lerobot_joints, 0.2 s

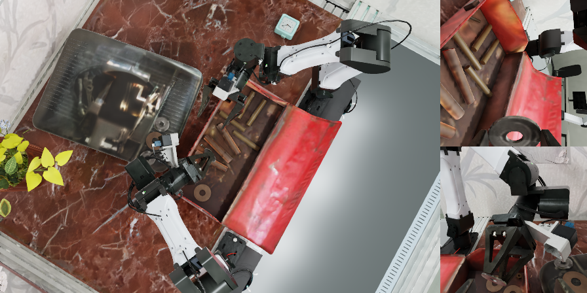R joints 27 78 29 46 -63 -1, 218 -29 232, 0 100 -2, 100 0 -2, 65. L joints -23 91 55 -48 68 10, 188 57 158, -33 -87 -37, -38 -24 89, 43. Camera 102 123 1292, 6 -10 -99, -86 -51 0
{"right_j1.pos": 26.5, "right_j2.pos": 78.1, "right_j3.pos": 28.7, "right_j4.pos": 46.4, "right_j5.pos": -63.5, "right_j6.pos": -1.3, "right_grip.pos": 70, "left_j1.pos": -22.8, "left_j2.pos": 90.5, "left_j3.pos": 54.7, "left_j4.pos": -48.5, "left_j5.pos": 67.6, "left_j6.pos": 9.6, "left_grip.pos": 46}

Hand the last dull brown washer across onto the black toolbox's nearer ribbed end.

{"right_j1.pos": 26.5, "right_j2.pos": 78.6, "right_j3.pos": 27.4, "right_j4.pos": 49.9, "right_j5.pos": -63.1, "right_j6.pos": -0.5, "right_grip.pos": 70, "left_j1.pos": -21.9, "left_j2.pos": 83.4, "left_j3.pos": 47.7, "left_j4.pos": -25.0, "left_j5.pos": 74.5, "left_j6.pos": -17.0, "left_grip.pos": 33}
